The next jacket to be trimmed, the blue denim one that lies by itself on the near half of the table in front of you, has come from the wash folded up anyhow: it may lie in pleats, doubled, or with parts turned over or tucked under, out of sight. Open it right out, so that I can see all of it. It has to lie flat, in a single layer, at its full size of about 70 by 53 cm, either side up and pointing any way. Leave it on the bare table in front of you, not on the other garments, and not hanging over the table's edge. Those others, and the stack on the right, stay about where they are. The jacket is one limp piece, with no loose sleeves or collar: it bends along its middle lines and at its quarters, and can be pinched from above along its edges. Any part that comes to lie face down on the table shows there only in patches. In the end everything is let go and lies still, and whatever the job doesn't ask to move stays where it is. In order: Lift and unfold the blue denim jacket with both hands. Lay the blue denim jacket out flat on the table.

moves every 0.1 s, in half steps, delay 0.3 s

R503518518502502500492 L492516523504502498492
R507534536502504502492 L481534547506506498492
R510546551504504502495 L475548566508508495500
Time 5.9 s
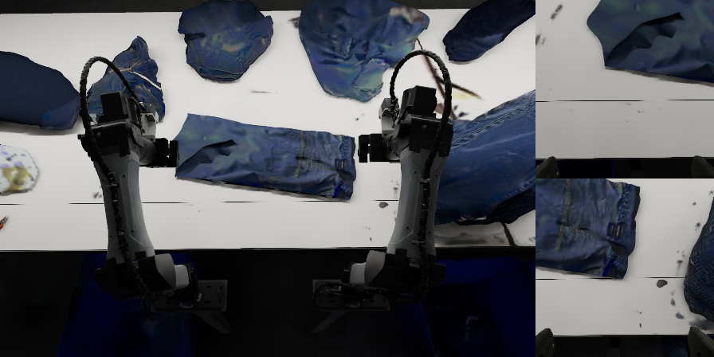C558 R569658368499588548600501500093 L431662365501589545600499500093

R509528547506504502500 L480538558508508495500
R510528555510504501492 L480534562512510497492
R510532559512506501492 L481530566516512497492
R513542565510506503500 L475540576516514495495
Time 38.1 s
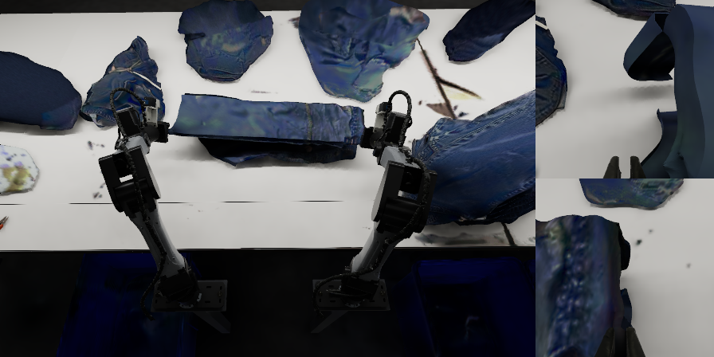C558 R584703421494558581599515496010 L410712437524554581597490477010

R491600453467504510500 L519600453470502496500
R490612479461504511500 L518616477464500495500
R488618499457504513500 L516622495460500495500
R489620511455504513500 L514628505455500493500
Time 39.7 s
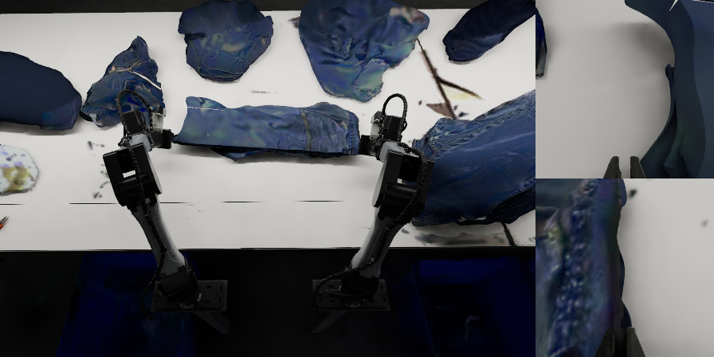C558 R585720423492573568598517493010 L411726437525567570597487478010

R487552489480506503500 L515574487480498497500
R487552489480506503500 L515574487480498497500
R487546489482506503500 L515574487480498497500
R489532491486506505500 L515568487480498495500
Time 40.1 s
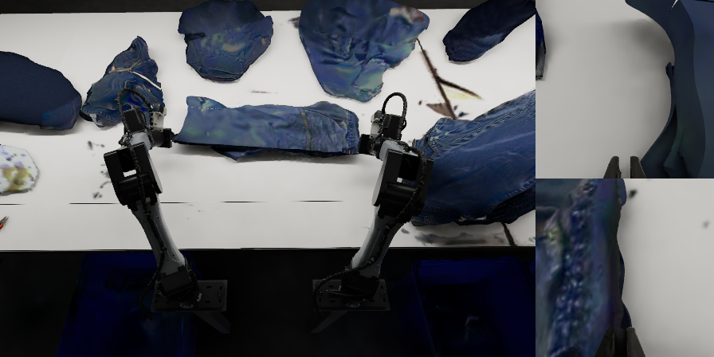C558 R585720423492574567598517493010 L411726438525568569597487478010

R491520491490504505500 L515556487484498495500
R491514491492502505500 L515542485486498495500
R491516491494502504500 L515532485488498495500
R491514491494500504500 L515530485488498495500
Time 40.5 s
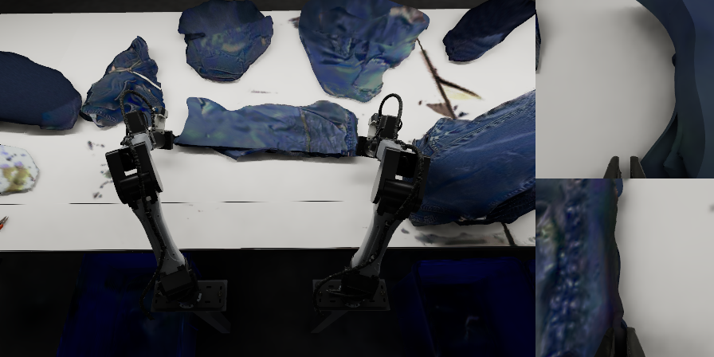C558 R584724423494577563598516490010 L411730438524570567597488478010

R491514491494500504500 L515528485489498493500
R491514491494498504500 L513526483489498493500
R491512493 L509524483489498493500
R491512493 L509524485492498495500
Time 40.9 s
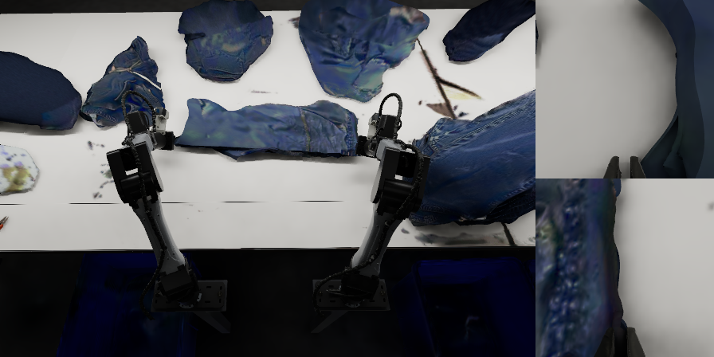C558 R585724423494578563598516489010 L411731438523571566597488479010

R491510493 L507520487492498495500
R493510492 L507520487492500495500
R493508492 L507518487492500497500
R493508492 L507518487494500496500
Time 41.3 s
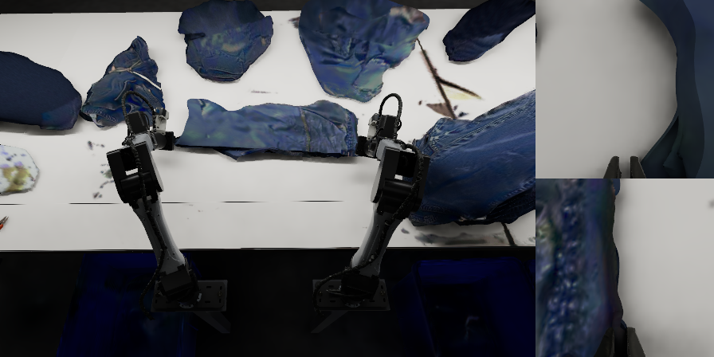C558 R585725423494578562598517488010 L411732438523571566597488480010

R493506492 L507516487494500496500
R493506492 L507518487494500496500
R493506492 L507516487494500496500
R494504494 L507516487492500497500
R494504496 L507516487492500497500
R494504496 L507516487492500497500
R495494490494496500500 L507506481488500497500
R495484482490496501500 L506494475484502497500
R496464470482494503500 L503472462476504500500
R495448458474492502500 L503452452470506502500
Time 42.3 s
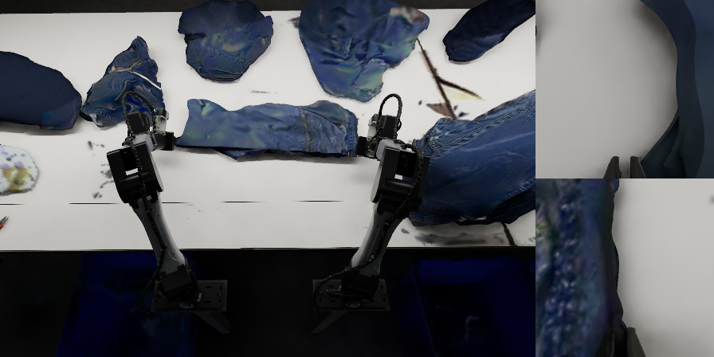C558 R585725423494579562598517487010 L411732438523571566597487480010

R494432448470490502500 L502432444466506504500
R494420442470488502500 L502414442468510506500
R494414438472486502500 L502398440472512506500
R494408438474484502500 L500386442476514508500
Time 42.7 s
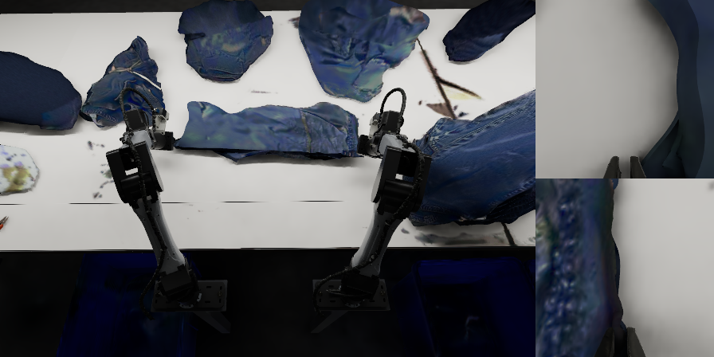C558 R585723420492584553597518486010 L411732434524578558597484481010

R494402438476482502500 L500378442480514507500
R494400440480480501500 L498372444484516507500
R493406436480482501500 L498372446488516507500
R495412436482482501500 L498372448492516505500
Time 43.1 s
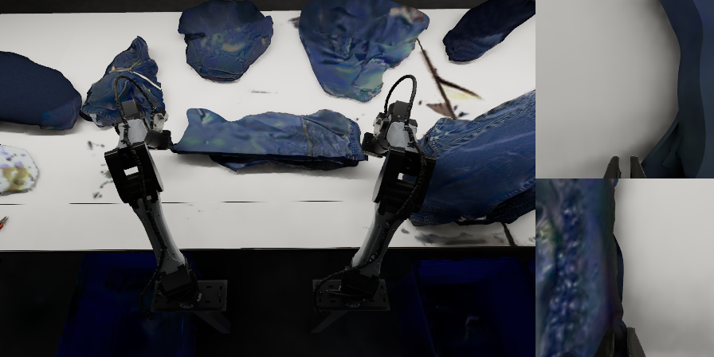C558 R585717411489593534597518482010 L411727425524589538597481485010

R497416434486484499500 L498378444496514504500
R501420432492484499500 L496384440498514502500
R503430430498484498500 L496394438506514502500
R503428436506484498500 L496392446516514503500
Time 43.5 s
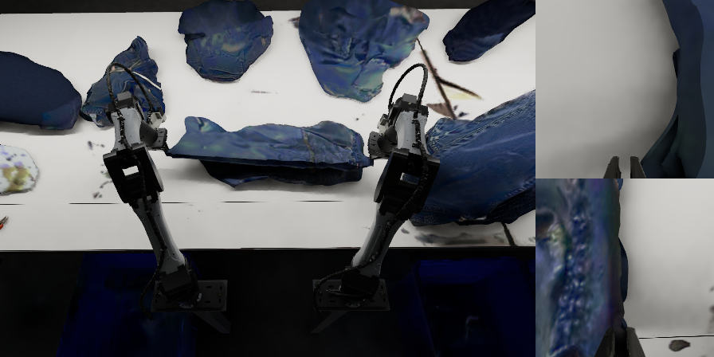C558 R586709399486598515597517480010 L411718413522596518597480488010

R502432446514484497500 L495392458524514504500
R502442474520484495500 L493398486532514506500
R501452484522484494500 L492408499534514506500
R503460492524484494500 L494420502534514504500
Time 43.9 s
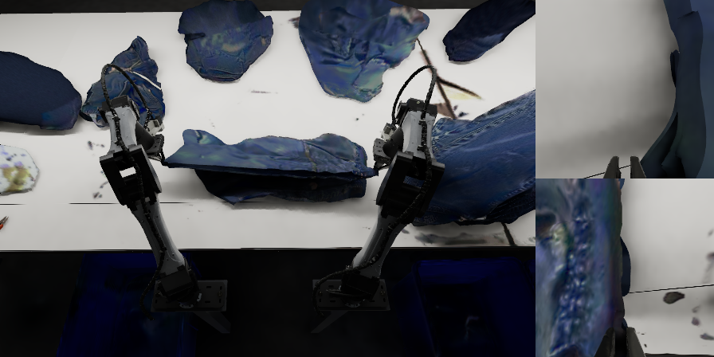C558 R586705386483599501596517478010 L411715399523597502597477491010

R503462492524484496500 L494424502534514504500
R506458498526484496500 L495422508536514503500
R504458504526484494500 L493420515538514505500
R502458506526484494500 L491420517540514505500
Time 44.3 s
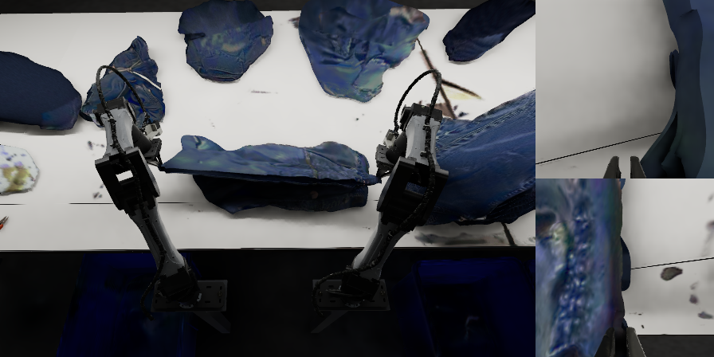C558 R586704379483598497596516477010 L411712392523597499597477491010

R502460504526484494500 L491422519540514505500
R502462504526486494500 L491424519540514503500
R504462504526486494500 L491426521540514505500
R505462512526486494500 L492426527540514505500
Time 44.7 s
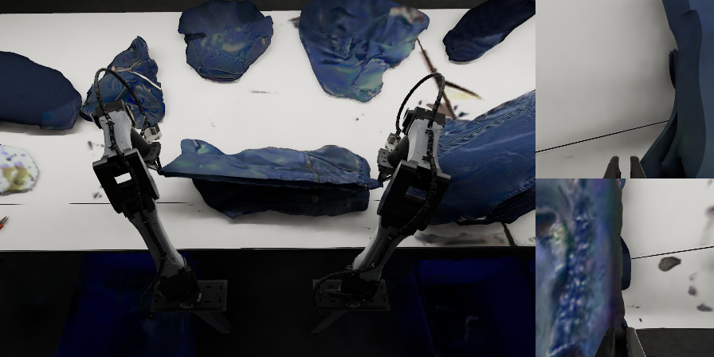C558 R586703376483598497596516478010 L412712388523597497597477492010

R505462520526486494500 L492426533540514505500
R504464524526486494500 L491426539540514505500
R504464524526486494500 L493428539540512505500
R504464524526486494500 L493428539540512505500
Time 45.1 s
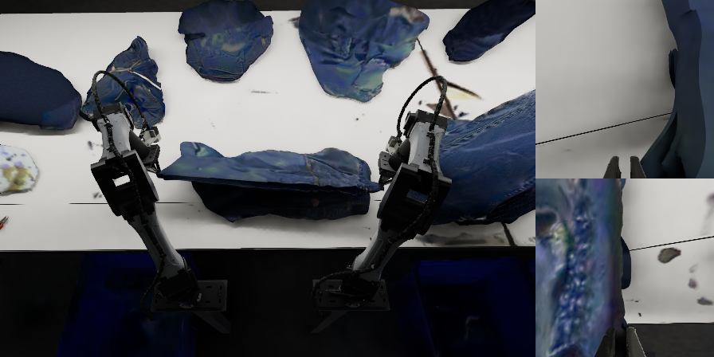C558 R586703373482598496596516478010 L412711386523597497597477492010

R504464524526486494500 L493428539540512503500
R504466524524486494500 L493432537538512503500
R506476522520488495500 L492444533532510504500
R505488518514492497500 L492462527524508504500
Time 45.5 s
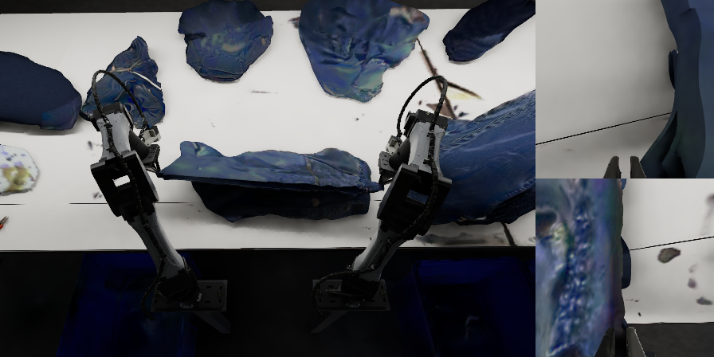C558 R586702373483598498596516479010 L412710386523597499597477490010

R507498516508494497500 L493482519514506503500
R507500512 L495496510506504502500
R507500508 L494504502
R507500508 L494504500
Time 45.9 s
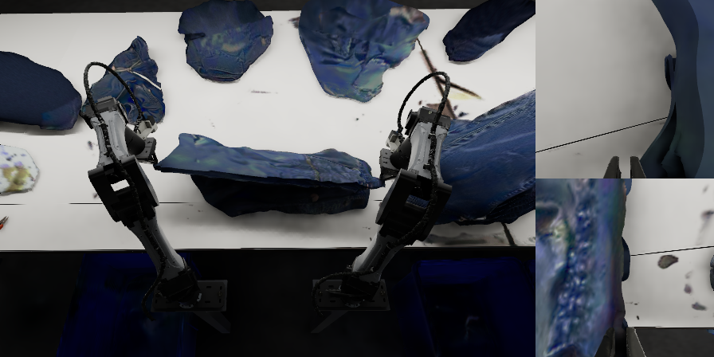C558 R586698374484599504597517484010 L411702390522597511597480484010

R506500506 L494506500
R506502506 L494506498
R504504504 L494506498
R504504502 L496506500
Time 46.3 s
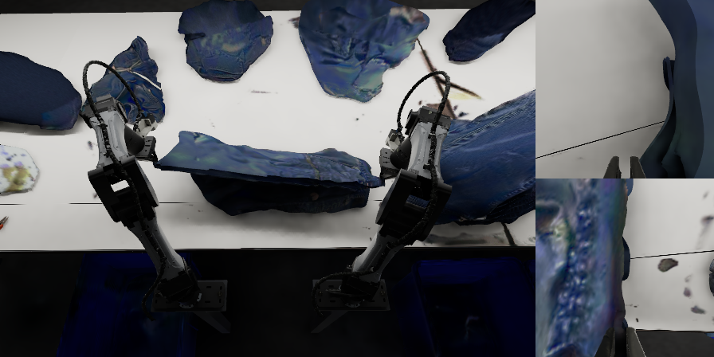C558 R586698375484598505597517485010 L411701390523596513596480482010

R504504502 L496506500
R504504502 L496506500
R504504502 L496506500
R506502506 L492504505
R511502509 L489504509
R515502515 L483502515496500502500
R519504513496502498500 L479508516494500502500
R521504511494502496500 L475512514492500503500
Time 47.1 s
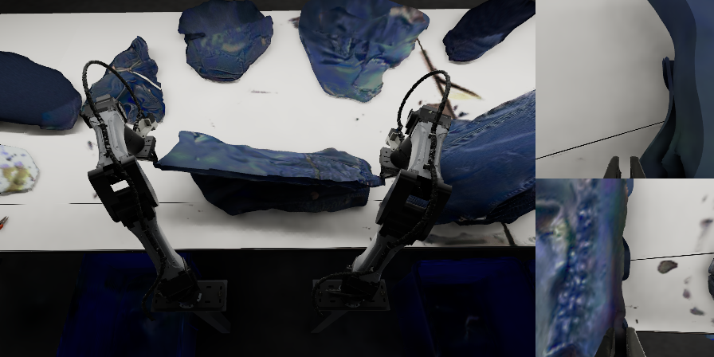C558 R586697375483598507598517486010 L412701391523596514596479482010

R520506505494502494500 L476516508492498505500
R522506502494502494500 L472516508495500508500
R526506502493502492500 L469518508495500510500
R528506506493502492500 L465516513495500510500
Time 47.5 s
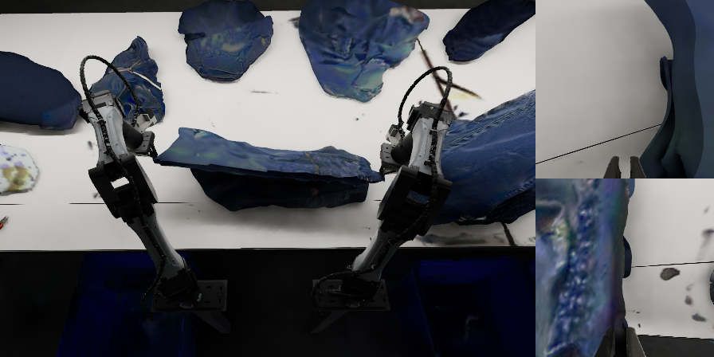C558 R586697379481598507597520486010 L412699394526596514595477482010

R530506506495502490500 L461518515495500510500
R530508502495500490500 L461520511495500512500
R532508498495502488500 L462522505495500514500
R532508498495502486500 L462522501497500514500
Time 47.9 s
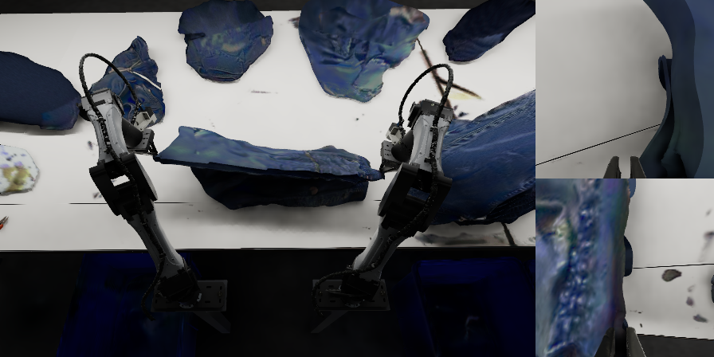C558 R586696380479598506597522486010 L412698395528595513595475482010

R532510496497502486500 L462522501497500514500
R532510496497502486500 L462522503497500514500
R532510496497502486500 L462522503497498514500
R532510496497502486500 L462522503497498514500
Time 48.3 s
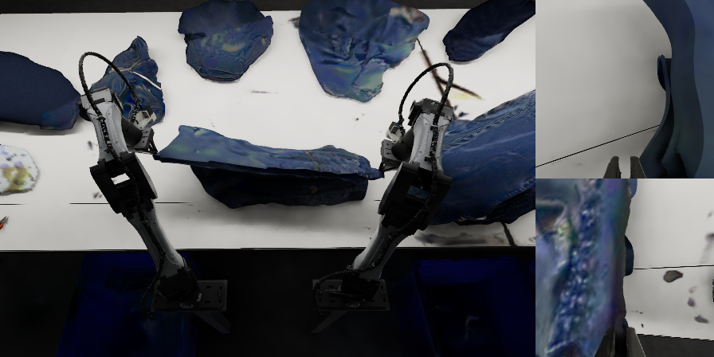C558 R586696380478597506596523486010 L411698396529595512595474482010

R532510496497502486500 L462522503497498514500
R529514488491502487500 L466524494493498517500
R527516478487502487500 L469528488489500517500
R521524462477504488500 L478536473479500520500
R516532445469506486500 L483544459471500522500
R513538429461508487500 L492548446466500523500
R506542419455508487500 L498544440464500523500
R504540421455508489500 L500538444467500520500
R503536426457508491500 L501528452471498516500
R501534432461508493500 L503518458475496514500
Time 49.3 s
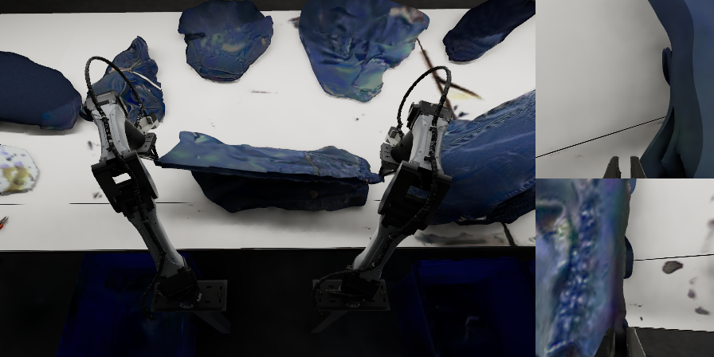C558 R586699377479598499597520484010 L411704391525597502596476483010

R502528444465508492500 L502508466481496513500
R502528450468508494500 L502514470479496512500
R503528454468508494500 L502516472481494511500
R501532454468508494500 L500518474479494510500
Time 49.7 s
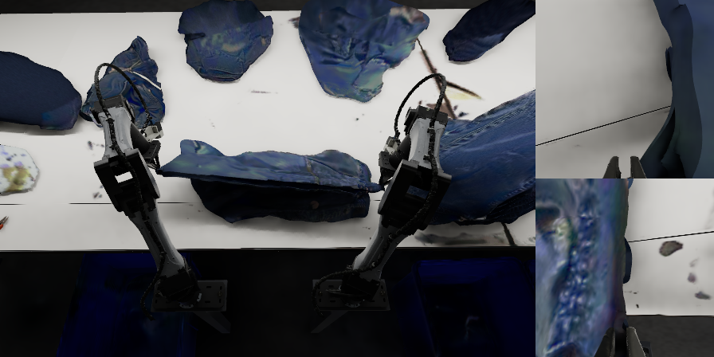C558 R586702372481598490597517482010 L412708387521598493596478483010

R501532454468508494500 L500524474477494510500
R501530454468506494500 L500528474476494508500
R503530456468506494500 L500534474474494508500
R503526456470506494500 L500530476476494508500
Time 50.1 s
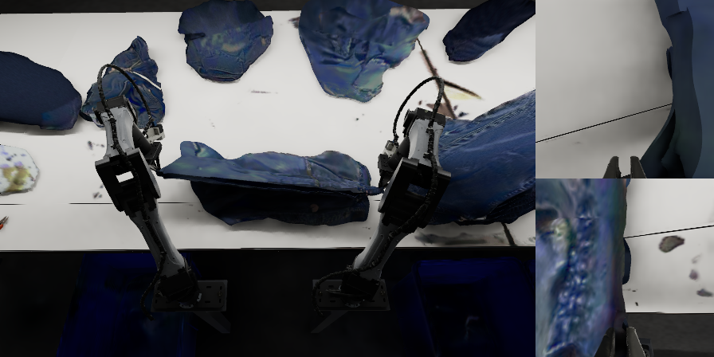C558 R586705370481597485597516480010 L412709386518598490596480482010

R503520456471506492500 L502522476478494508500
R501514458475504492500 L502516478480494507500
R501512458475504492500 L500514478482494507500
R501510458475504494500 L500514478482494507500
